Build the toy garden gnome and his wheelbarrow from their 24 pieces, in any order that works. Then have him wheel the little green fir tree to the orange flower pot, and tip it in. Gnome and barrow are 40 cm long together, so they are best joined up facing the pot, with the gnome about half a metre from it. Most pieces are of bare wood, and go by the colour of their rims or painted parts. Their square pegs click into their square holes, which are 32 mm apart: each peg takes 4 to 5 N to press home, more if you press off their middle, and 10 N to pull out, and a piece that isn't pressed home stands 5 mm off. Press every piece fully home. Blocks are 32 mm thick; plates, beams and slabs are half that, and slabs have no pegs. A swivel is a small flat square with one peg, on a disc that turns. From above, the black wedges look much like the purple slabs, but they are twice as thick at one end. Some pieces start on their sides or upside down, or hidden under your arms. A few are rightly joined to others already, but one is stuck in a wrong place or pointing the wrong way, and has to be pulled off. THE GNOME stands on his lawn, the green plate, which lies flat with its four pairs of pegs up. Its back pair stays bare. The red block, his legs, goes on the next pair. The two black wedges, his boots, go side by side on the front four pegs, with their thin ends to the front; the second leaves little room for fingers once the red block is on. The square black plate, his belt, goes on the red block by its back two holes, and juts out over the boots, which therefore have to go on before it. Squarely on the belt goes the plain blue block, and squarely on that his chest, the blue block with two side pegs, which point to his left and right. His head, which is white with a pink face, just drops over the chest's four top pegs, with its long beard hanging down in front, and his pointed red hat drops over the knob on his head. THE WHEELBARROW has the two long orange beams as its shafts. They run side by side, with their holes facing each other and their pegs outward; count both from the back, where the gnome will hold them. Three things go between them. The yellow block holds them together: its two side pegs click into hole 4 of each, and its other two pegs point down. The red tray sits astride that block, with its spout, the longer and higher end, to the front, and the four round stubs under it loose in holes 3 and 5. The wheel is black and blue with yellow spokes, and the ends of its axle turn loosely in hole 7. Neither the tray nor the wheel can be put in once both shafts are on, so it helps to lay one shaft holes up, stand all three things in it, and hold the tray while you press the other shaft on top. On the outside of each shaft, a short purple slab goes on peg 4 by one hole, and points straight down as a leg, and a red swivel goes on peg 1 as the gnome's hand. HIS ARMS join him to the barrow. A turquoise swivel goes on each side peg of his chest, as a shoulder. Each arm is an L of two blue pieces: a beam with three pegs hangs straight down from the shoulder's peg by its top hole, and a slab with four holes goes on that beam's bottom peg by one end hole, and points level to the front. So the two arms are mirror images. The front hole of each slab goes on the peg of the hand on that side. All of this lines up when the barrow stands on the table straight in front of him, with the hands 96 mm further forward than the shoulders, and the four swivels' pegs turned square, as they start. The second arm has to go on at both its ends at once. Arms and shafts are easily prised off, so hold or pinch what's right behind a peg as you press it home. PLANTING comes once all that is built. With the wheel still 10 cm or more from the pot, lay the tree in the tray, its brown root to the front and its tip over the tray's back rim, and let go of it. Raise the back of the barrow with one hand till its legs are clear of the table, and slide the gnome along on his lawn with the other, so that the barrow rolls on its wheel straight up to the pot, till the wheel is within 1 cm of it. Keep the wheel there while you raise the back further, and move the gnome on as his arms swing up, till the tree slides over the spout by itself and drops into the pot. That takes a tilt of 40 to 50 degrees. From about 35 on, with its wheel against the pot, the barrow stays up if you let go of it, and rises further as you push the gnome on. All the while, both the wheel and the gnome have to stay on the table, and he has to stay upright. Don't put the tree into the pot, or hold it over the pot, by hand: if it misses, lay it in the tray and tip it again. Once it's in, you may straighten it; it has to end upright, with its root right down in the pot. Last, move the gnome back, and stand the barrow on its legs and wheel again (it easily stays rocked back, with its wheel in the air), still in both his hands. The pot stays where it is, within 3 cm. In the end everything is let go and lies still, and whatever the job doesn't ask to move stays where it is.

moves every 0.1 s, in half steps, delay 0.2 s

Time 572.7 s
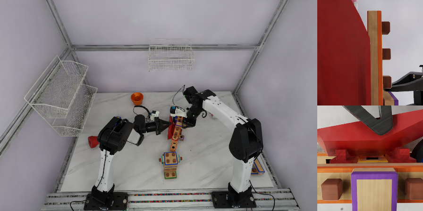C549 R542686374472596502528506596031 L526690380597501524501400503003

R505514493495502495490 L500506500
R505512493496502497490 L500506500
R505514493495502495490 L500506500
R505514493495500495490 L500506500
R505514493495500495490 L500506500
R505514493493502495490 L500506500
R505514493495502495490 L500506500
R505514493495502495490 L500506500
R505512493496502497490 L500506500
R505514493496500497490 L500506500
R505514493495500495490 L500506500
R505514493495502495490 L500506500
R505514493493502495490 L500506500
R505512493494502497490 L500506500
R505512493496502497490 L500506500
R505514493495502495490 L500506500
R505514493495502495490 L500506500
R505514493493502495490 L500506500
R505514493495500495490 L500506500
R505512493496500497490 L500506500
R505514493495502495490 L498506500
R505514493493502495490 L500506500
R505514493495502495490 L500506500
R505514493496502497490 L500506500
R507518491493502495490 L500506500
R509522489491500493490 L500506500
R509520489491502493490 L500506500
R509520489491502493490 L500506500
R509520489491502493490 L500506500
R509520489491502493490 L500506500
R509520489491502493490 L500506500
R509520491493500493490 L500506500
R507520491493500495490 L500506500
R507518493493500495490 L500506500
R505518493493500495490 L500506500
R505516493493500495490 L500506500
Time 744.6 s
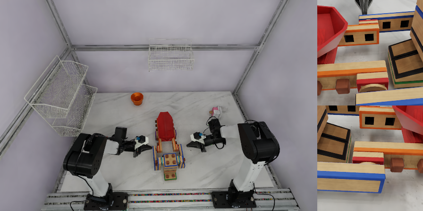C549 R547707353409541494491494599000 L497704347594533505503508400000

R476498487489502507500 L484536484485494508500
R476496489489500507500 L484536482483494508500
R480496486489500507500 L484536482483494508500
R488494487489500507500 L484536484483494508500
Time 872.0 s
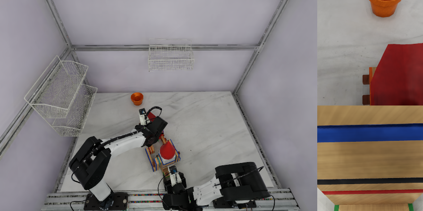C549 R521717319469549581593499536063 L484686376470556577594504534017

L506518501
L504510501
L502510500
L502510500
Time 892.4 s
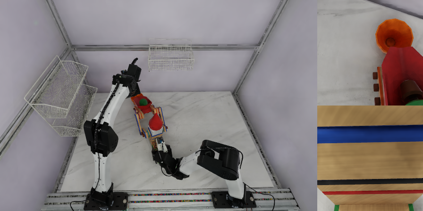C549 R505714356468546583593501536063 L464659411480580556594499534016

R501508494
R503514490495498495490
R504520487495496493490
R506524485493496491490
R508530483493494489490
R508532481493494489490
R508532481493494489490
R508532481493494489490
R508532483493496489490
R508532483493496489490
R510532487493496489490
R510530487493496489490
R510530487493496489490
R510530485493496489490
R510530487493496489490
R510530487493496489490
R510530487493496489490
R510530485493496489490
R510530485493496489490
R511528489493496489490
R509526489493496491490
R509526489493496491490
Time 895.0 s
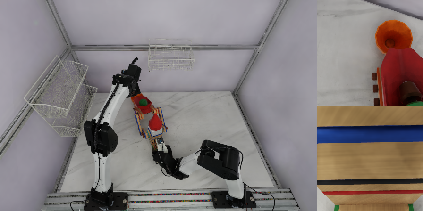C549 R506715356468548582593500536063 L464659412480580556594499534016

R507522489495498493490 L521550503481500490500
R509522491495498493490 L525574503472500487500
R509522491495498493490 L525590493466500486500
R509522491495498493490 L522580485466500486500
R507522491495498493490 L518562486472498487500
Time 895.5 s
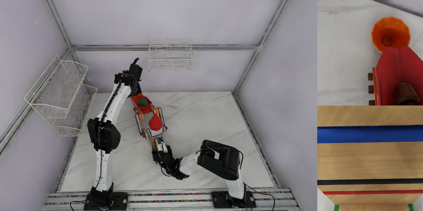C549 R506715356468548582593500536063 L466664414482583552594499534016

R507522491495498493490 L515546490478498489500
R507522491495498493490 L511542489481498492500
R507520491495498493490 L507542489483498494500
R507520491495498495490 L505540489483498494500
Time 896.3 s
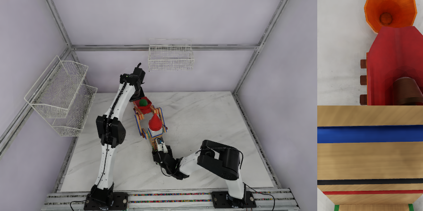C549 R506716356468549581593499536063 L470675414487591540594499533016

R507518493497498494490 L498528488487498496500
R507518493497498494490 L501520490489498495500
R507518493497498494490 L498518488491498495500
R507518493497498494490 L499518490492498497500
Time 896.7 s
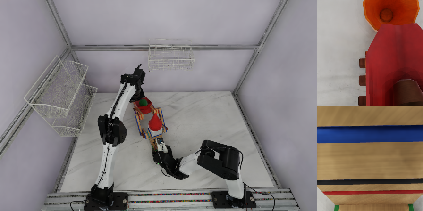C549 R506716356468549581593499536063 L470677415487592538594499533016

R507518493497498494490 L499518490492496497500
R507516493497498494490 L499514490492496497500
R505516493497498494490 L499514490492498497500
R503514496 L499516490492498497500
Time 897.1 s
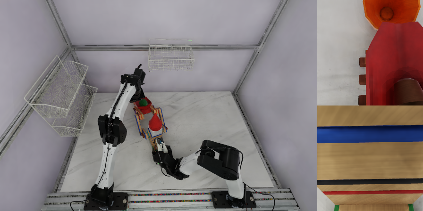C549 R506716356468549581593499537063 L470678414487592537594499533016

R503512496 L499520490492498497500
R503512496 L499520490492498497500
R503512496 L499520490492498497500
R503512496 L499518490492498497500
R503512496 L499516490492498497500
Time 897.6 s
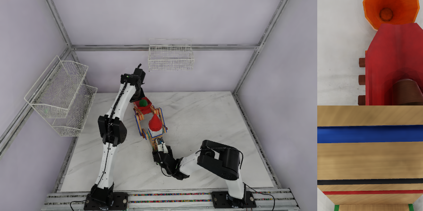C549 R507717355469549581593499537063 L470677415487592537594499534016

R503510496 L499516490492498497500
R501510496 L497516492494498497500
R502510498 L497514492494498497500
R502508498 L497514492494498497500
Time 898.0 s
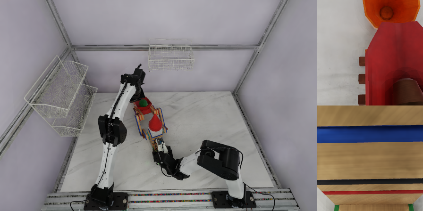C549 R507717355469550581593499537063 L470678414488592537594499534016

R502508498 L499508494
R502508498 L499506494
R502508498 L499508494
R502508498 L499508494
R502508498 L499506494
R502508498 L499506496
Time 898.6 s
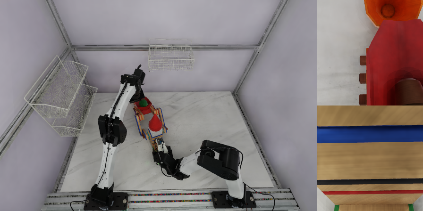C549 R507717355469550581593499537063 L470679414488593536594500534016

R502508498 L499504496
R502508498 L499504496
R502508498 L500506498
R502508498 L498506498499498496500
R502508498 L497516504
R502508498 L495526507
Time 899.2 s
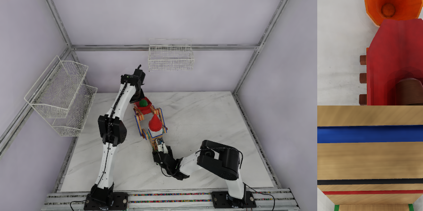C549 R507717355469550581593499537063 L470679414488593535594500534016

R502506498 L495514511
R502506498 L497506510503498496500
R502506498 L501494508503498496500
R502506498 L501496506
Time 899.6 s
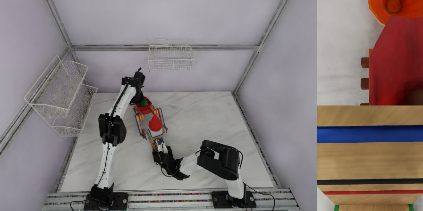C549 R507717355469549581593499537063 L469685415487593533594501534016

R502506498 L499502506
R502506498 L499510506
R502506498 L497516506
R502506498 L498516502
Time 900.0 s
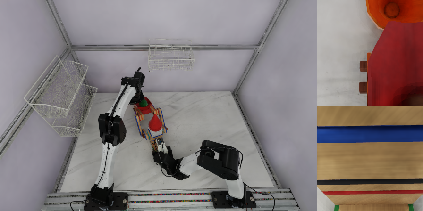C549 R507717355469549581593499537063 L469685416487593535594500535016

R502506498 L498510500
R502506498 L500504500
R502506498 L500506498
R502506498 L500506498
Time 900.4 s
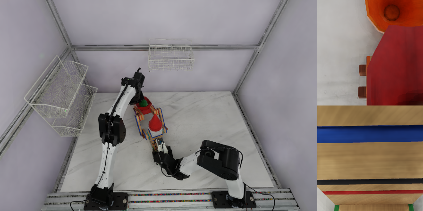C549 R507717355469549581593499537063 L469686417487593535594499535016

R502506498 L500506498
R502506498 L499506496
R502506498 L499506496
R502506498 L499506496
R502506498 L499506496
R502506498 L499506496
R502506498 L499504496
R502506498 L499504496
R502506498 L499504496
R502506498 L499504496
R502506498 L499504496
R502506498 L499504496
R502506498 L499504496
R502506500 L499504496
R502506498 L498504496
R502506498 L498504496
R502506498 L499504496
R502506498 L499504496
R502506498 L500504498
R502506500 L499504496
R502506498 L500502498
R502506498 L500504498
R502506498 L502502498
R502506498 L501502496
R502506498 L499502496
R502506498 L502502498
R502506498 L502502498
R502506498 L501502496
R502506500 L500502498
R502506498 L502502498
R502506498 L502502498
R502506498 L502502498
R502506498 L501502496
R502506498 L502502498
R502506500 L499502496
R502506498 L501502496
R502506498 L502502498
R502506498 L499504496
R502506498 L502502498
R502506500 L501502496
R502506498 L502502498
R502506498
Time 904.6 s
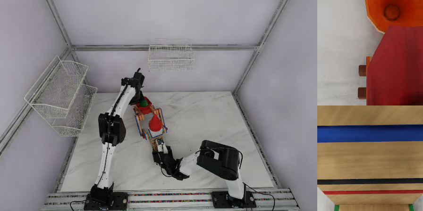C549 R507717355469549581593498537063 L469687417488593535594499535016

R502506498
R502506498
R502506498
R502506498
R502506498
R502506500 L500500498500500498484
R502506500 L498500498500500500484
R502506498
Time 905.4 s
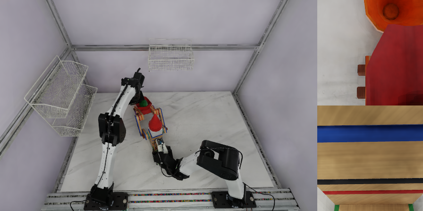C549 R507717355469549581593498537063 L469687417489593535594498535010

R502506498
R502506500
R502506498
R502506498
R502506498
R502506500
R502506498
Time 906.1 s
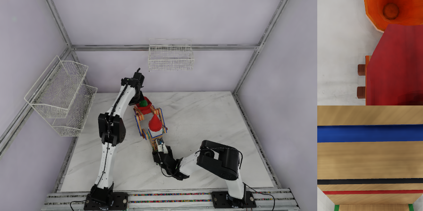C549 R507717355469549581593498537063 L469687417489593535594498535003

R502506498
R502506498
R502506498
R502506500
R501498496500500502490 L505500493496502501498
R499490492501500504490 L513500488494502499498
R504490481 L514500482498502500498
R508492471 L517502478504502501498
R514492464 L515504472509500505498
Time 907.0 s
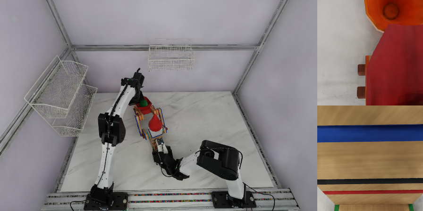C549 R507717355469549581593498537063 L469687417489593535594498535003

R517492460 L517502472513500506498
R519494459 L519502471513500508498
R519494461 L519504471513500506498
R519494463 L517504472513500506498
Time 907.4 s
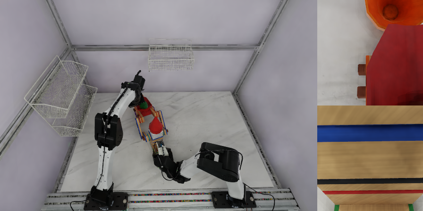C549 R507717351469548582593498536063 L470687414487590542594498535003

R520494465 L516504470513498506498
R520494467 L516504470511498507498
R520494467 L516504470511498507498
R520494469 L516504470511498505498
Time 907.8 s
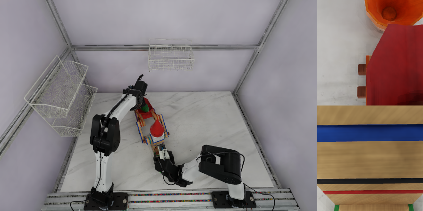C549 R509717347469547582593499536063 L471688411483584551594499534003

R518494469 L516506468513498504498
R519494471 L516506468513498504498
R517494474 L516506470513498504498
R519494473 L516504468509498505498
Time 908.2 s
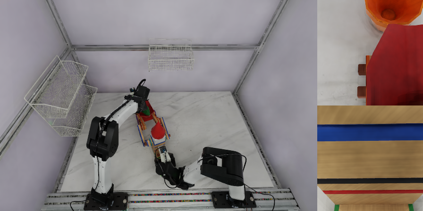C549 R510717344469547582593499536063 L472689408480579557594499534003

R519494471 L518504465506498503498
R522494465 L519502461
R523494461 L519502459
R525494458 L521500457
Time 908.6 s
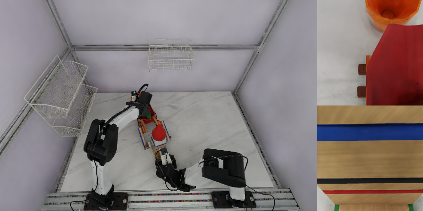C549 R511717342469547582593499536063 L474690405477574563594500534003

R525494458 L520500455
R525494458 L520502455
R525494458 L520500455
R527494458 L522500455
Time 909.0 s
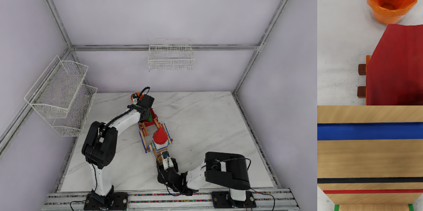C549 R513717337468547582593499536063 L475690400476573564594501534003

R527494458 L522500455
R527494458 L522500455496500497498
R527494460 L522500455496500497498
R529494460 L522502455496500497498
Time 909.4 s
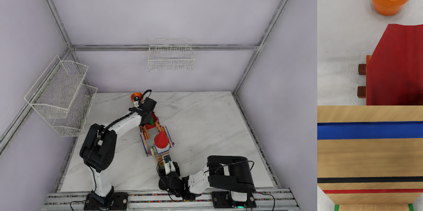C549 R515717331468547582593499537063 L478690395476573564594501534003

R529494460 L522500455496500497498
R529494462 L522500455495500495498
R530496464 L521500457495500495498
R527496474 L518502465496500497498
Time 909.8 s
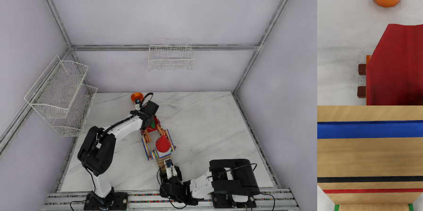C549 R517717326468547582593500537063 L480690390476573564594501534003

R525494477 L518500469496500497498
R525494479 L517500472496500497498
R525494477 L516502470495500495498
R525496479 L514502470495500495498
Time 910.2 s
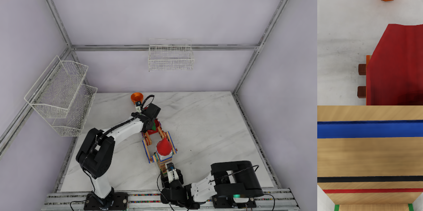C549 R518717322468547582593500537063 L481690386476573564594501534003

R524496481 L515502472495500495498
R524496481 L517502472494500497498
R522496485 L515500476496500497498
R521496489 L514500480495500495498
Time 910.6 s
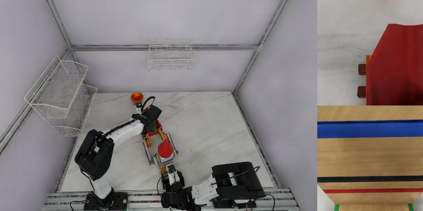C549 R519717320468547582593500536063 L482690383476573564594501534003

R521496493 L510500485495500495498
R519496493 L510500487495500495498
R519496493 L510500487495500495498
R519496493 L510500487495500495498
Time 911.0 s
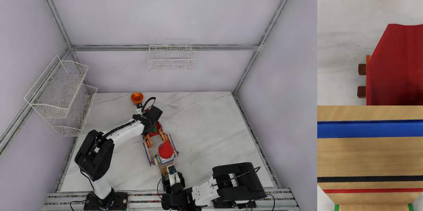C549 R519717319468547582593500536063 L482690383476573564594502534003

R519496493 L510500487495500495498
R519496493 L510500487495500495498
R516496496 L511500491495500495498
R510496501 L507500495
R506498503 L506498497
R504498503 L506498499
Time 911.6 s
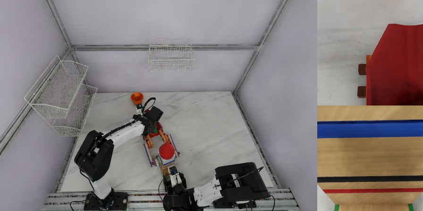C549 R521717318467548582593499537063 L483690381476574563594501535003

R504498503 L506498499
R504498503 L506498499
R504498503 L506498499
R504498503 L506498499
R502498504 L506498499
R502498504 L506500499
R503498506 L504500501
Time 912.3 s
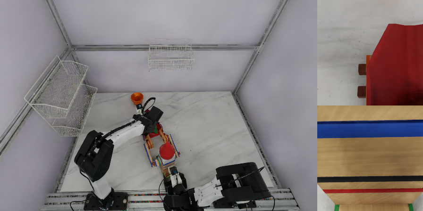C549 R521716318467548581593499538063 L483690381476574563593501536003

R501498506 L504500501
R501498506 L504500501
R501498506 L504500501
R501498506 L504500501
R501498506 L504500501
R501498506 L504500501
R498492516502506502490 L499500508
R495486527503508506490 L494500515500500500498
R488486534503506506490 L491500523
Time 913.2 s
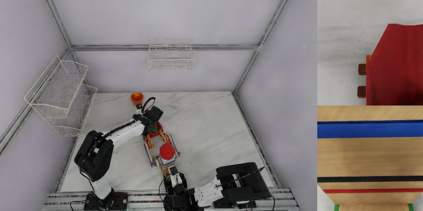C549 R522716318467548581593499538063 L483690381476575562593500536003

R483486542503506506490 L490500532
R480486547503506506490 L488500536
R478486549505506507490 L485500538
R478486549505506507490 L485500538
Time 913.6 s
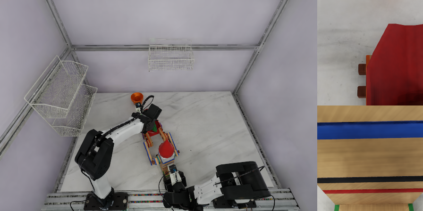C549 R521716320468549581593498538063 L482690384477576561593500536003

R476486549505506509490 L485500538
R474486552505506509490 L485502540
R472486552507506509490 L483502540
R472484552507508509490 L485502540
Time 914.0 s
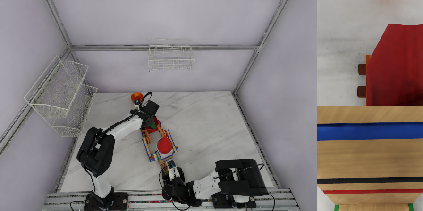C549 R519716325468550580592498538063 L480690388477576561593499536003

R470484552507508509490 L487502540
R471482554507508509490 L487502542
R471482556507506509490 L485502542
R471482556507506509490 L485502542
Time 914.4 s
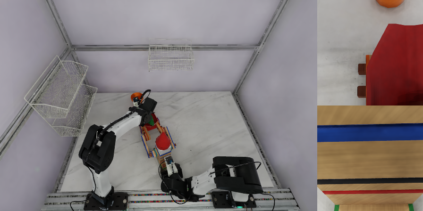C549 R517717331468550580592499538063 L477690394477576561593500536003

R471480556507506511490 L485502542
R471480556507506511490 L485502542
R471480556507506511490 L485502542
R469478556507506511490 L485502542504502503498
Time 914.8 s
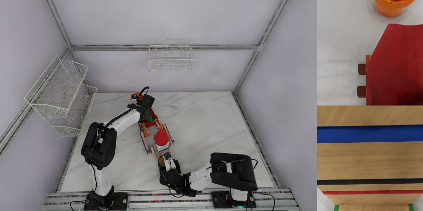C549 R515717335468550580592499538063 L475690398477576560593500536003

R469478556507508511490 L485502542504502503498
R469478554509506511490 L485500542502502504498
R470478552510506513490 L485500540
R475478544509506511490 L490500532500502502498
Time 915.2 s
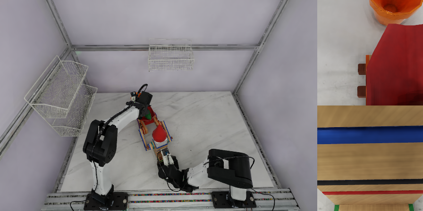C549 R513717340468551580592498538063 L473690403477576561593499536003

R477476539509506511490 L491500527498502502498
R479476537507506511490 L491498527496502501498
R479476537507506511490 L491500527
R482482531507506509490 L491500523498502500498
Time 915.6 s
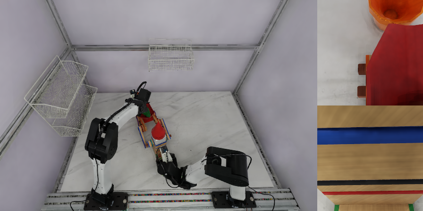C549 R512717344468551580592499538063 L472689407478578559593500536003

R483488524507504507490 L493500521
R485492522505504505490 L492500519498502502498
R487492522505504505490 L494500519
R486492520505504505490 L494502517
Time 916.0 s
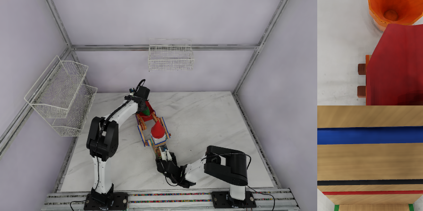C549 R511717345468551580592499538063 L472689408479580556593499536003

R488492520507504505490 L496502515
R488492518507504505490 L496502515
R488492518507504505490 L496502515
R488492520507504505490 L494502515
